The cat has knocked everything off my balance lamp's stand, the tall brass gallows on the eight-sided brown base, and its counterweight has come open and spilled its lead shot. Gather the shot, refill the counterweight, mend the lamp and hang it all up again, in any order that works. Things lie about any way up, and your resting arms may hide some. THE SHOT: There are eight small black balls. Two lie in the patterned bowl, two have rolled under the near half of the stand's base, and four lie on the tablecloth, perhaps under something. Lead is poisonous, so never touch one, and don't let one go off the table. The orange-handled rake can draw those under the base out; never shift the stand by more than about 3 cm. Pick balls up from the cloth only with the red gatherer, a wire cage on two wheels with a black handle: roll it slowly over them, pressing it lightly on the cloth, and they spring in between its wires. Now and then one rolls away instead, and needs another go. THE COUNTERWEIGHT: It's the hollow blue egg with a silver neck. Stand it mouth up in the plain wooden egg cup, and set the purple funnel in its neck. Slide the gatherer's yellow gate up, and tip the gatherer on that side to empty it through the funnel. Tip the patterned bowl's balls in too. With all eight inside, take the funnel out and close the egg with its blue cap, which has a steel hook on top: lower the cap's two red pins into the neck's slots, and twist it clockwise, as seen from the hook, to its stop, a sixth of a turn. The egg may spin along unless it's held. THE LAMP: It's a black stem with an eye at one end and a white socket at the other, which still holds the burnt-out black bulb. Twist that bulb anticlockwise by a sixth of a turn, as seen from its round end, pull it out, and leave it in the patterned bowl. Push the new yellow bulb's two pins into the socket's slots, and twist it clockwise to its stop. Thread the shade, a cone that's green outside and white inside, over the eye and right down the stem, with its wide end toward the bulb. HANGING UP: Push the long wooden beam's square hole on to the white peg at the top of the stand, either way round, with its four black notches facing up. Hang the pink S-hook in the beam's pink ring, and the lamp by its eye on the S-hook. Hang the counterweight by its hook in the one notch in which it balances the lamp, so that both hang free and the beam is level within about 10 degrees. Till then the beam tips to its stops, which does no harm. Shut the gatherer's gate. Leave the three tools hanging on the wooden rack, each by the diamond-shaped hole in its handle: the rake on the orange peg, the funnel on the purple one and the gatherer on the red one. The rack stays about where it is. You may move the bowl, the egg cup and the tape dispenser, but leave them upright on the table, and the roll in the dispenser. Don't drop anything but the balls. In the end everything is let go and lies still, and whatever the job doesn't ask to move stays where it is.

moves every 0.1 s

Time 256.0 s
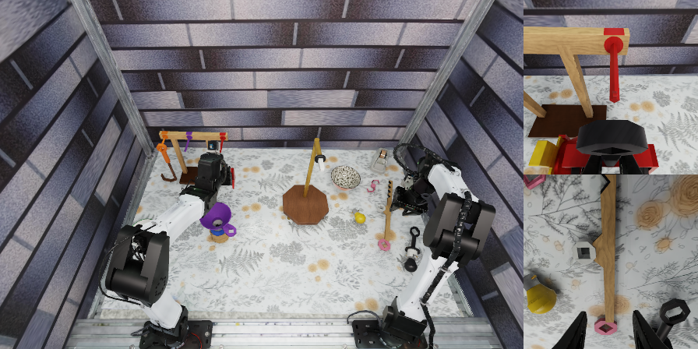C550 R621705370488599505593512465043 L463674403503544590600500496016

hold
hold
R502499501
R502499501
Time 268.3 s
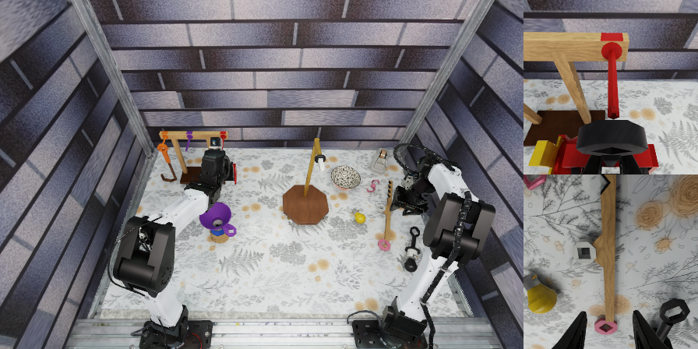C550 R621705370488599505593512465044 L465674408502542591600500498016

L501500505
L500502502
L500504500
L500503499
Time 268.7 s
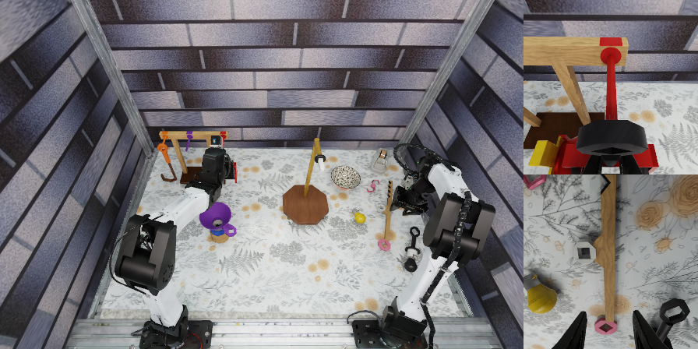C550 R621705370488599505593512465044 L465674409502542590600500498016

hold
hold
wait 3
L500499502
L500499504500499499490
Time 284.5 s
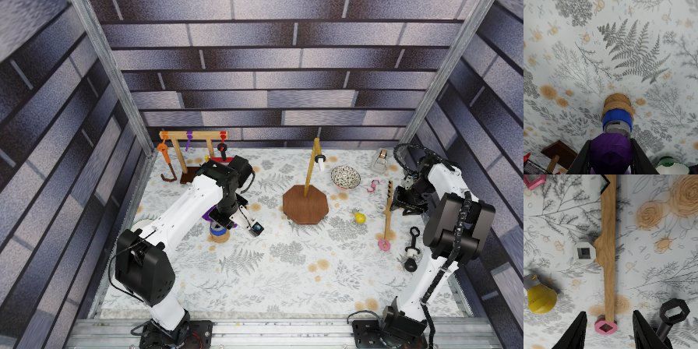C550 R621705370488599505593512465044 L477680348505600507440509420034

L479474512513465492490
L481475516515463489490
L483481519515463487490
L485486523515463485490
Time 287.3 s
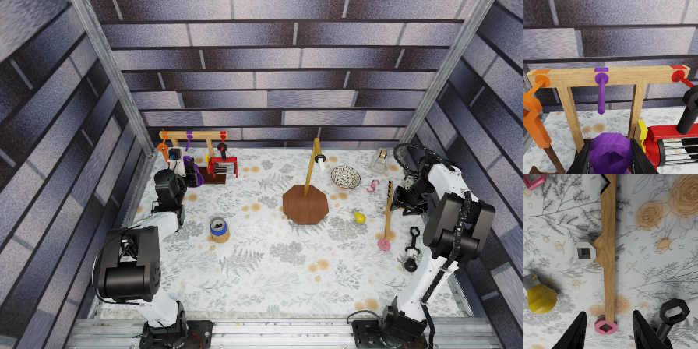C550 R621705370488599505593512465044 L436668404507509599600502493034

L490480506509494497490
L491485505507494497490
L490487505507494497490
L491487505507494498490
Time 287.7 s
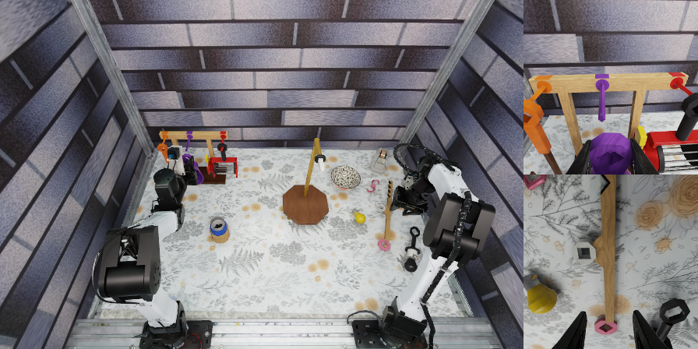C550 R621705370488599505593512465044 L436666405506506600600501494034

L492488504506495498490
L493489503505496499490
L495491501504497499490
L497496501
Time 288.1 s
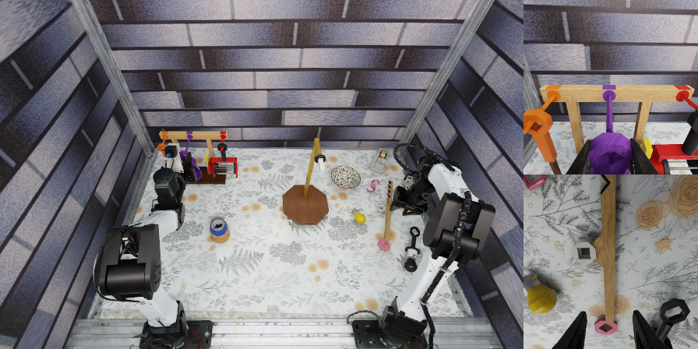C550 R621705370488599505593512465044 L434663406503501600600499497034

hold
L500503500
L501503499
L501502499
L501502499
L501502499
L501502499
L501502499
L501502499
L501502499
L501502499
L501502499
L500502499
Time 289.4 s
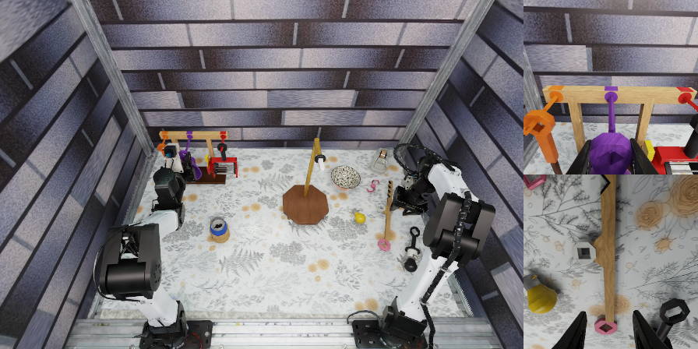C550 R621705370488599505593512465044 L434663406502501600600499498034

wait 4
L500501502
L501500505
L501501508
L501501510
L500500511
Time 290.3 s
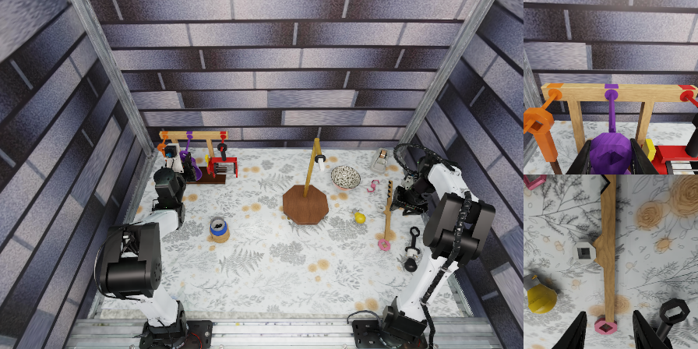C550 R621705370488599505593512465044 L434664407502502600600499498034

L500498511
L500497509
L500497509
L500498507
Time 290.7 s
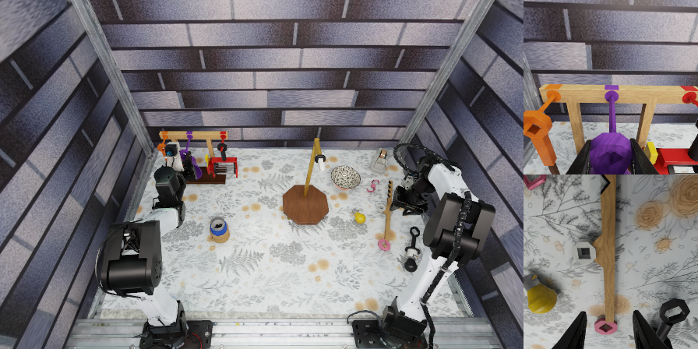C550 R621705370488599505593512465044 L433664408502502600600499498034

L500498507
L500498506
L500498506
L500498505
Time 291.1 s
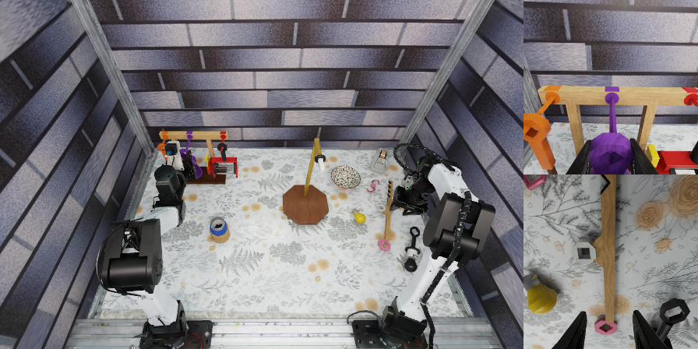C550 R621705370488599505593512465044 L433664409502502600600499498034

L500499502
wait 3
L502500496
L502500493
L503500492
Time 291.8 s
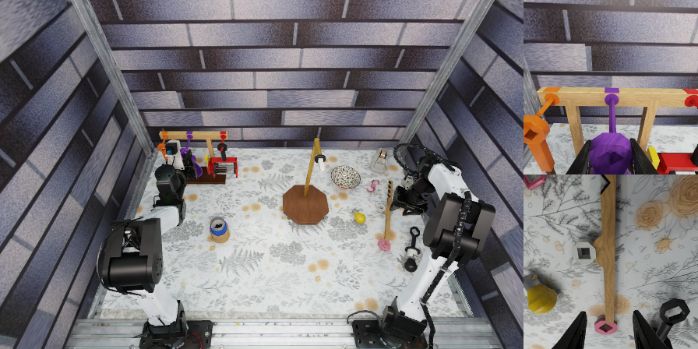C550 R621705370488599505593512465044 L434664410501501600600499499034

L502500491
L502501490
L502498494
L501496497
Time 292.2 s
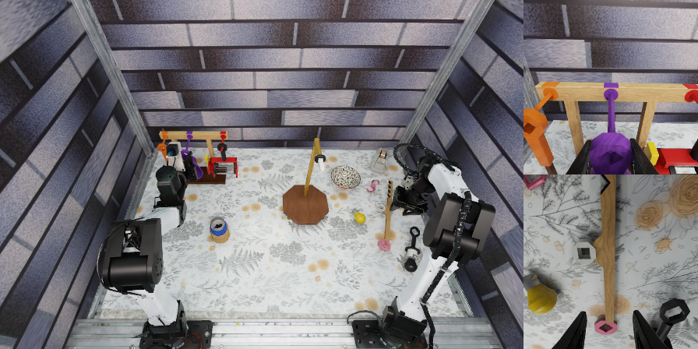C550 R621705370488599505593512465044 L434665409501503600600499499034

L501494499
L501494500
L501494501
L501494502
L501495502
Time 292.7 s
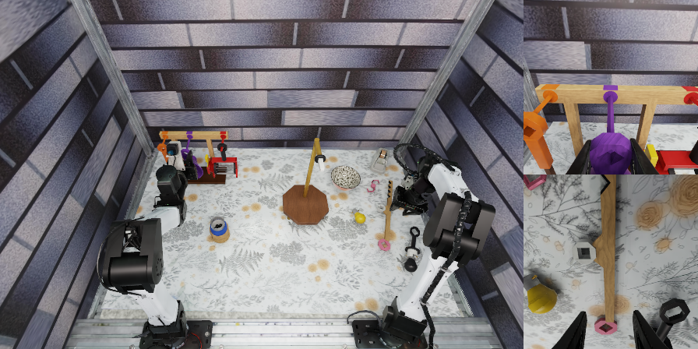C550 R621705370488599505593512465044 L434664409501502600600499499034

L500496501
L500498501
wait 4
L500499502
L500499504
L501499505
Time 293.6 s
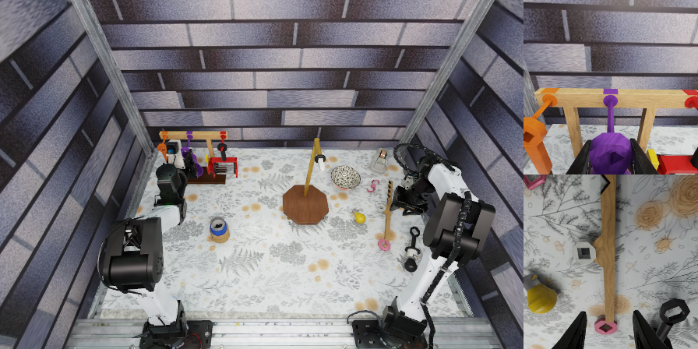C550 R621705370488599505593512465044 L434664411501501600600499499034

L501500505
L501500504
L500501503
L500501502
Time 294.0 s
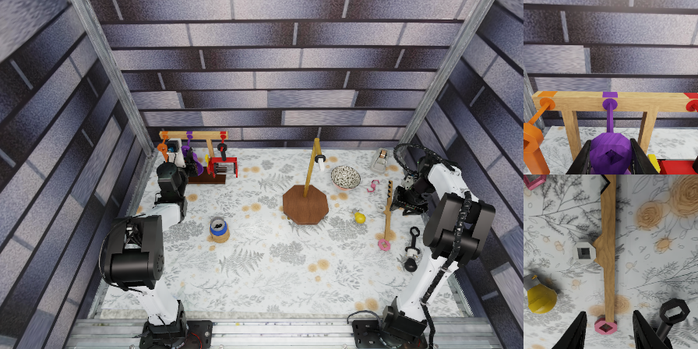C550 R621705370488599505593512465044 L434663412502501600600499498034

L500501502
hold
hold
L500502500
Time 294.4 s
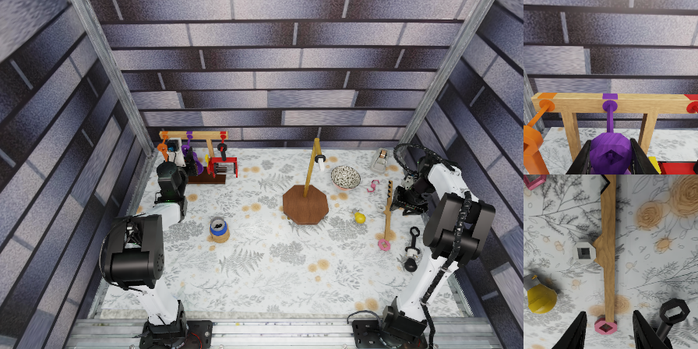C550 R621705370488599505593512465044 L434663412502500600600499498034

L500503500
L500503500
L500503500
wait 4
L500501503
L500501506
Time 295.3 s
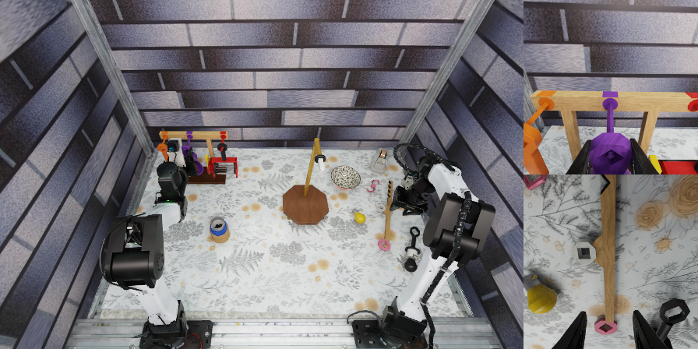C550 R621705370488599505593512465044 L434664413501501600600499499034

L500500509
L500498510
L500497507
L500497507
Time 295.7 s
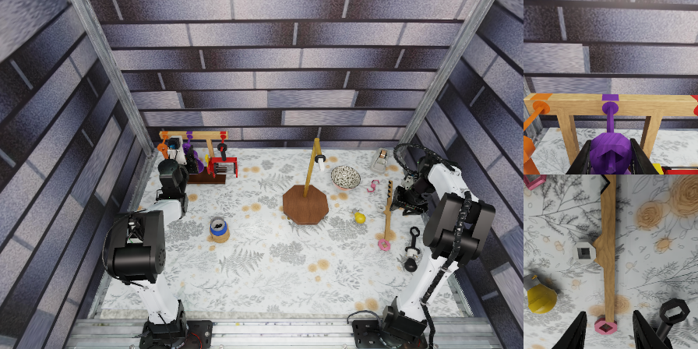C550 R621705370488599505593512465044 L434664415502502600600499498034

L500498507
L500499509
L500502507
L500504505
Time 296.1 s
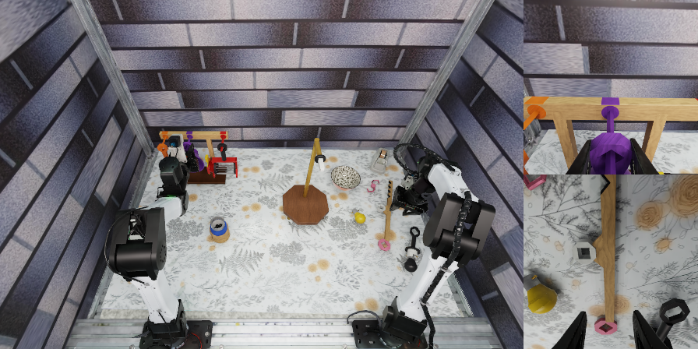C550 R621705370488599505593512465044 L434665418502502600600499499034

L500503502
hold
L500496500502500500540
L500496500502501500540
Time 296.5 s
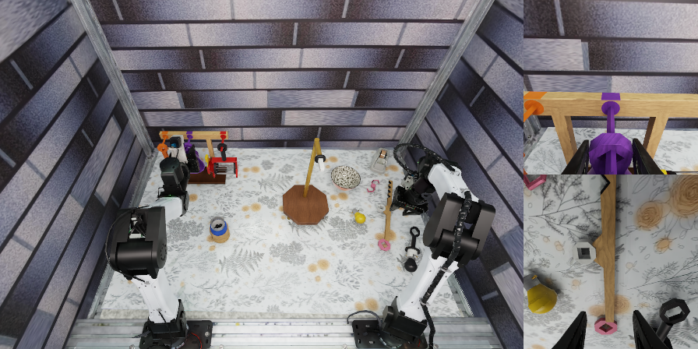C550 R621705370488599505593512465044 L434666418501503600600499499055

L500496500502500500534
L500497500
L500498500
hold
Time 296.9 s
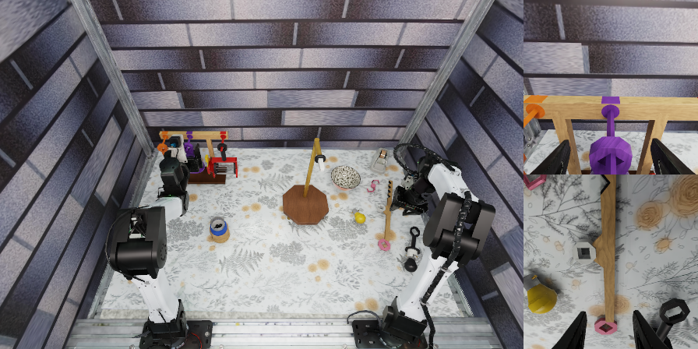C550 R621705370488599505593512465044 L434665418501501600600499499073

hold
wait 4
R499511502
R498521505501500499500
R495533505
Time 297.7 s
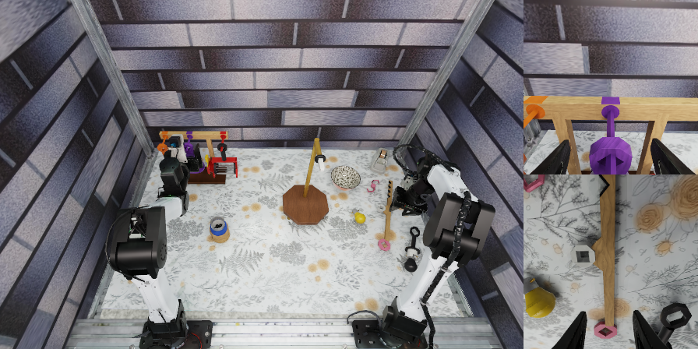C550 R621707370489599505593512465044 L434665418501501600600499499073

R493541504
R493538503499499500500
R495531502499500500500
R498519503
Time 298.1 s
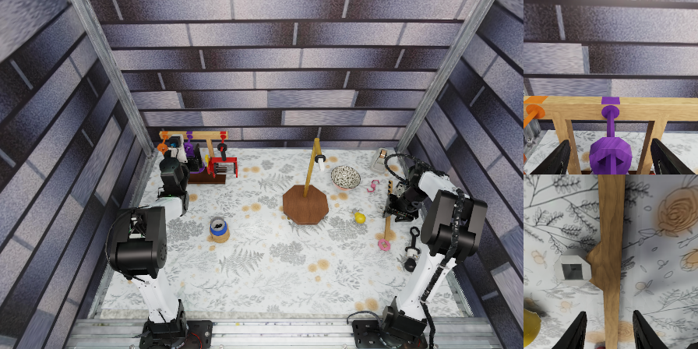C550 R619717370488599504593512465044 L434665418501501600600499499073

R499511502
R499508502500500500491
R498508500499500500491
R497508499498499500485
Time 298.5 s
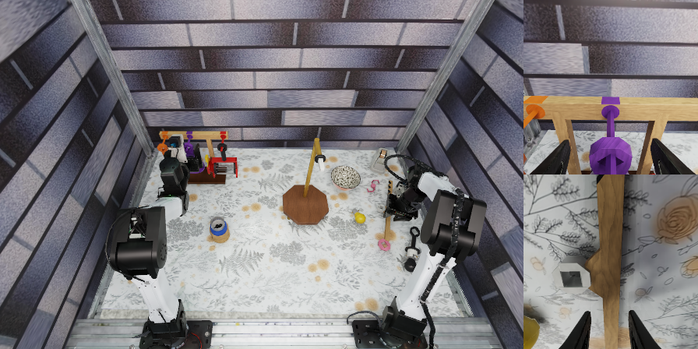C550 R619718371489599505593512465034 L434665418501501600600499499073

R497508498498499501490
R498506498498500501469
R499503499499500501474
R499503499500500501490
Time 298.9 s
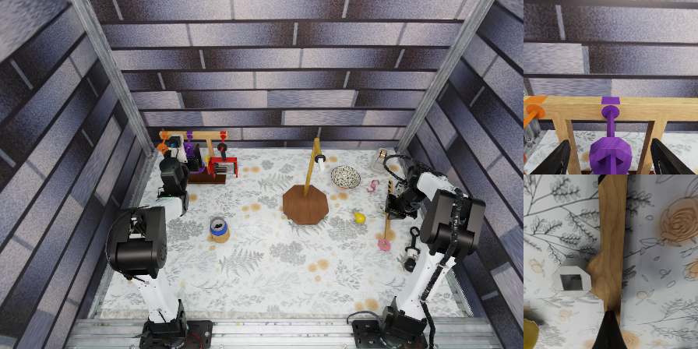C550 R619718371489599505593512465000 L434665418501501600600499499073

R499504497
R499503498
R500503498
R500503498
R500503498
R499503498
R499503498
R499503498499500500540
R499503498499500500540
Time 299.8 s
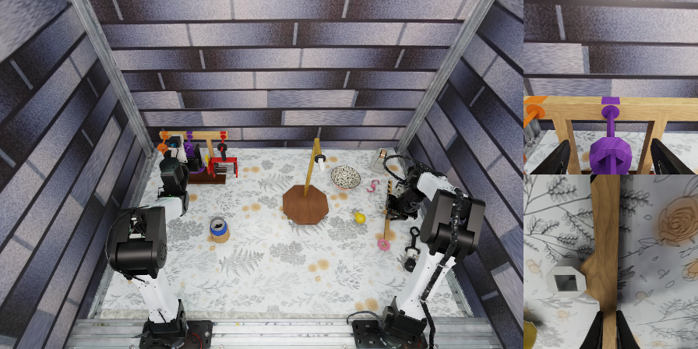C550 R619719371489599504593511465026 L434665418501501600600499499073

R500490496499500501530
R501476495498500501505
R502464496
R503454499
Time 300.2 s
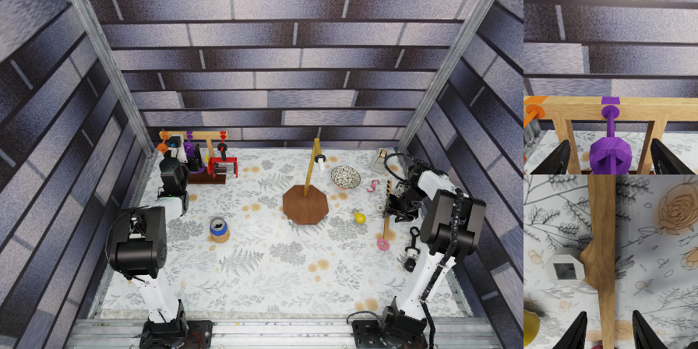C550 R619716370488599501593511465043 L434665418501501600600499499073

R503456500
R504461499502499500500
R503469498
R503475498503499499500
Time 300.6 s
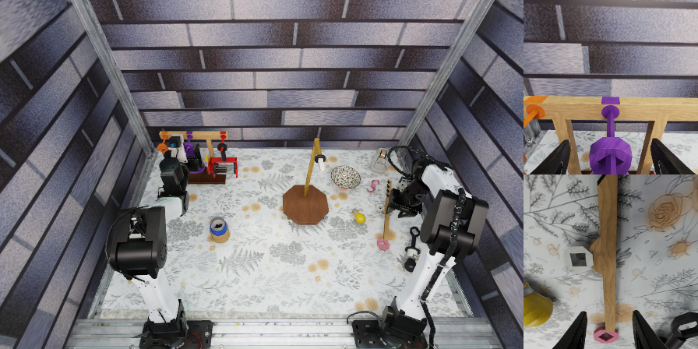C550 R619710370488599500593512465043 L434665418501501600600499499073

R503478499504500499500
R503479500504500499500
R503479501504500499500
R503480501504500499500
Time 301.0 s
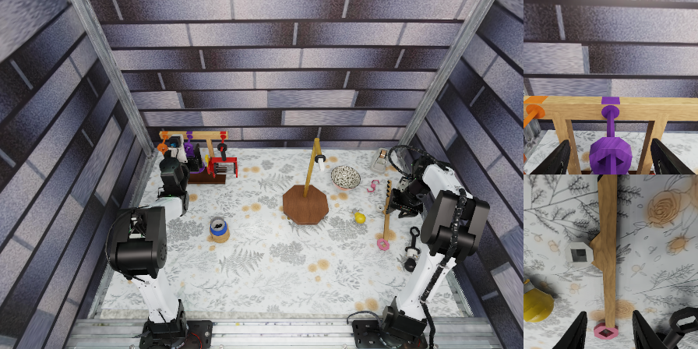C550 R619708370488599500593512465043 L434665418501501600600499499073

R504482502504500499500
R503487503503499499500
R501494502
hold
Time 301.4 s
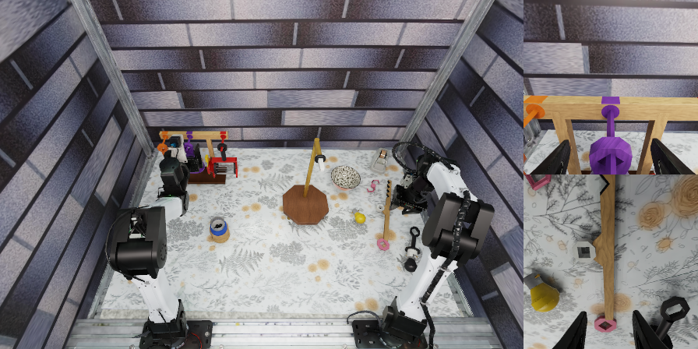C550 R620704370489599504593512465043 L434665418501501600600499499073

R499503499
R499503500
R499503500
R499503500
R499503500
R499503500
R499503500
R499502500
R499502500
R500502500
R500502500
R500502500
R500502500
R500502500
R500502500
R498517503500501500500
R495532505
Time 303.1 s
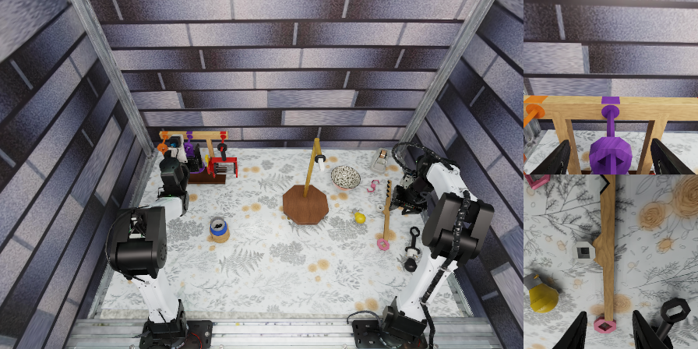C550 R620706370489599504593512466043 L434665418501501600600499499073

R494543504
R494547505
R494539505500501499500
R495529505500501499500
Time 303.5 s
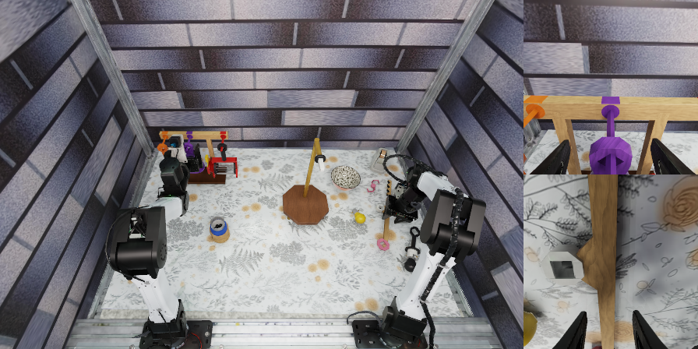C550 R618719369488599501593511466043 L434665418501501600600499499073

R498517505
R500510504
R500507502500502500492
R499508501499501500492
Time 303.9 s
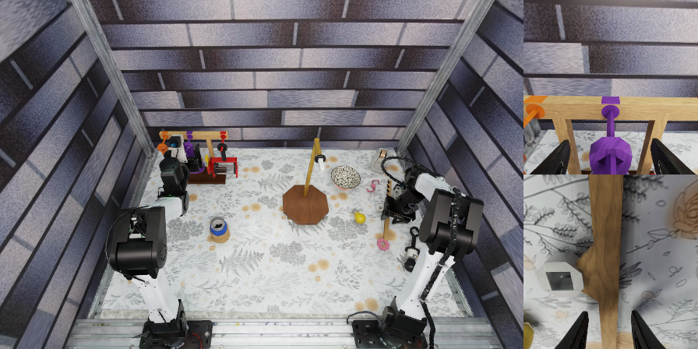C550 R618720370489599502593511465039 L434665418501501600600499499073

R499508501499501500485
R499507500499501500489
R499503501500500500469
R500499502501500501474
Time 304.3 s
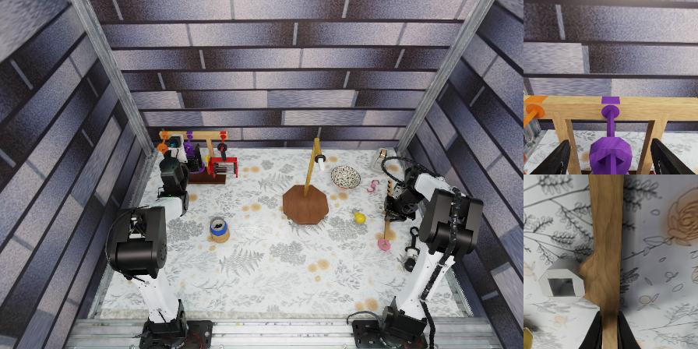C550 R619720371490599503593511465014 L434665418501501600600499499073

R499498501501500501487
R499498501500500501487
R499499500500500501487
R499499501
R499499500
R499498501
R499498501
R500499500
R499482500 L500499486501501500500
R499465499 L501498472
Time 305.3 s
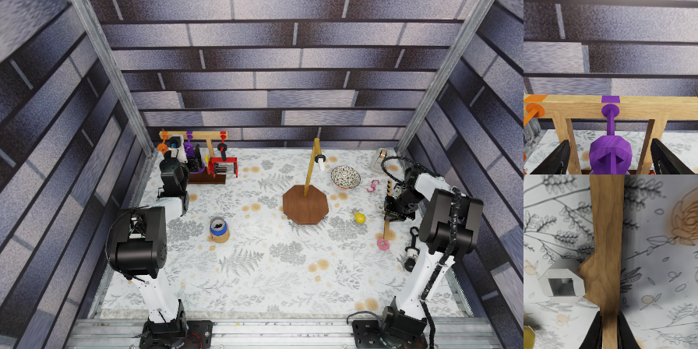C550 R618720371488599503593512465014 L434667417501502600600499499073

R496452501504502504490 L502501457498502500500
R493445503509505508490 L502493449499502501500
R483438500516511514490 L509497441491502501500
R476431500522516518490 L517513435480502501500
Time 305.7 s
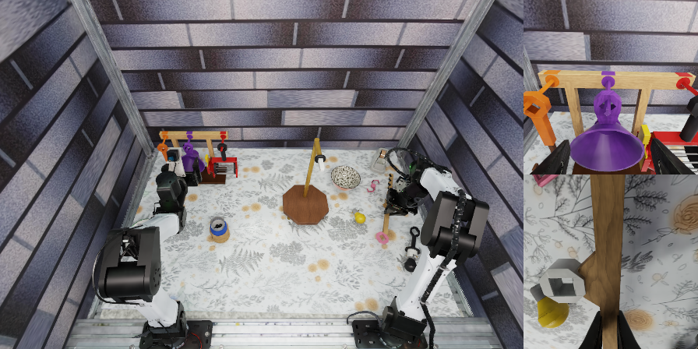C550 R614708372479597510589523462014 L436667401502508600600499498073

R467427496524519517490 L525526431473503500500
R459429495523520516490 L533536431469505499500
R448435495521519513490 L535549430465506500500
R440439496520518512490 L536556429462507501500
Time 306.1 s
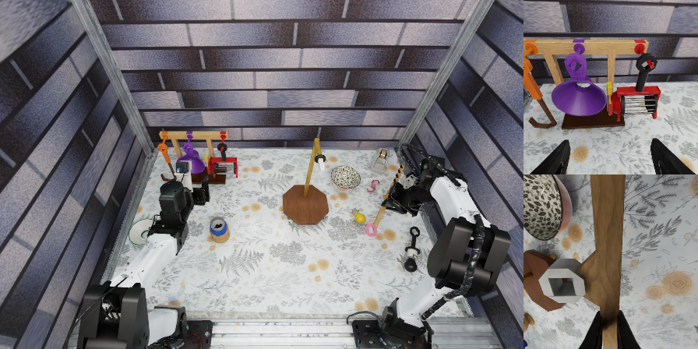C550 R601690368470590533576543452014 L448669381510530595599498490073

R437446494519518508490 L534558430462508502500
R441451493518521505490 L532558431464509503500
R445454493520524505490 L525553440468509504500
R448454495522526505490 L519546447472508504500
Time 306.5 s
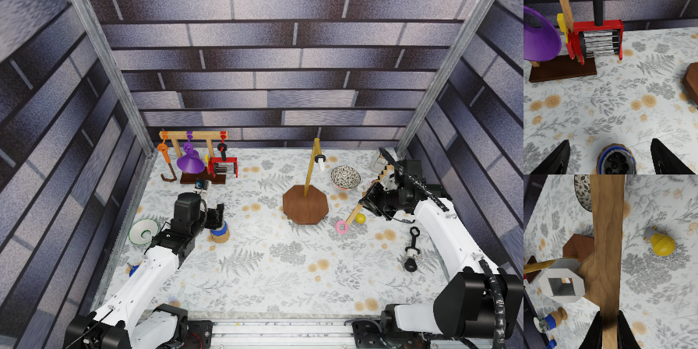C550 R577678362469582548568555451014 L460682364520558579597496478073

R453453496525528509490 L511534461480505503500
R457449499528529512490 L508520472487504502500
R464445501531530517490 L503509483493502500500
R468441503533531521490 L500504490497500500500
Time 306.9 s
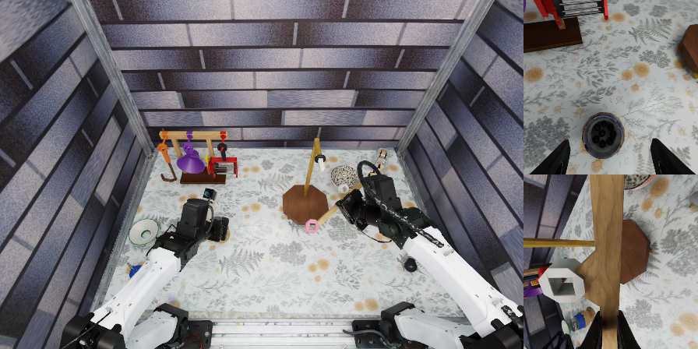C550 R556669356470568567555569453014 L463689356522569569596496473073

R473436503534530526490 L500501494
R476432502534530530490 L500499495
R482432501533529533490 L499499496
R486434500532528534490 L498499496
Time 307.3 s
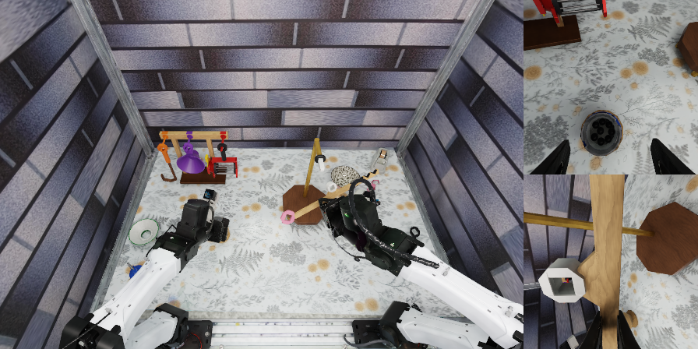C550 R541659353470544585532588465014 L463688355522569569596496473073

R491438499530528533490 L498500497
R494440498529528532490 L499502497
R497450502527528526490 L499504498
R501460503524528521490 L499504498
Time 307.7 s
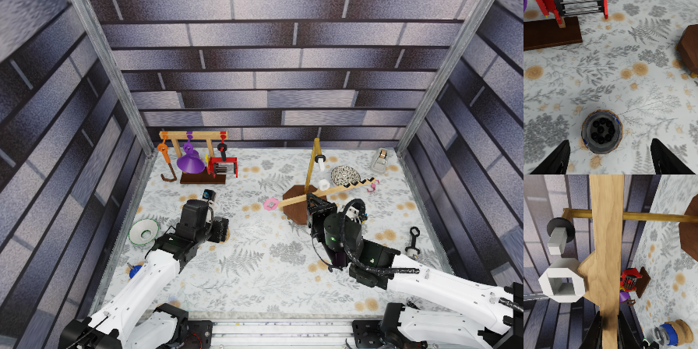C550 R531649352478518596508598484014 L463688355522569569596495474073

R505474510519527514490 L499503499
R507482514516524509490 L500501499
R512484519511518506490
R514482519508512506490
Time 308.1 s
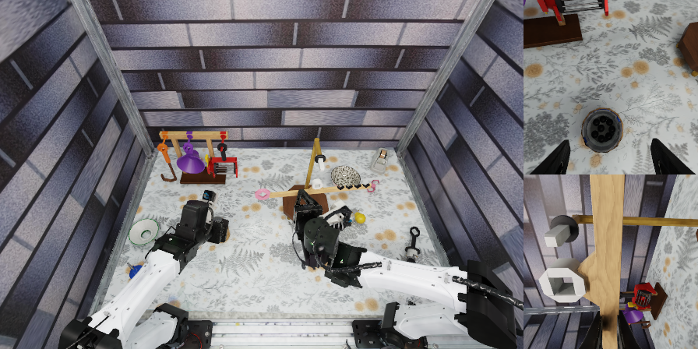C550 R527651356493507599504600493014 L463689355522569569597495474073

R516478512507508506490
R516476508506507506490
R511478503506505506490
R510480502505504505490
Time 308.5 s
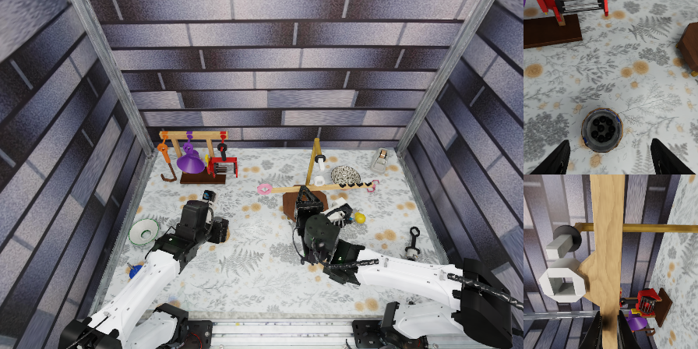C550 R528650358495505600503600495014 L463689355522569569596495474073

R510480502505505505490
R510482501504505504490
R510483501503504504490
R508486501503503503490
